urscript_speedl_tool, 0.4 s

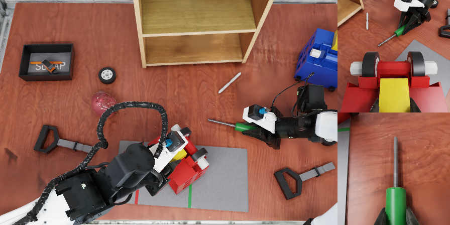R 225 841 290, -74 65 19, 25 -1 97, 22. L 9 707 175, 63 62 46, 59 0 -81, 30. Camera 855, 0 93 37, 100 0 0

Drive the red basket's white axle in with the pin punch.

speedl(in_tool([0.000, 0.000, 0.000, 0.00, 0.00, 0.00]), a=5) # right
rq_move(255) # right
speedl(in_tool([-0.002, 0.036, -0.002, -0.17, -0.03, 0.13]), a=5) # left
rq_move(116) # left
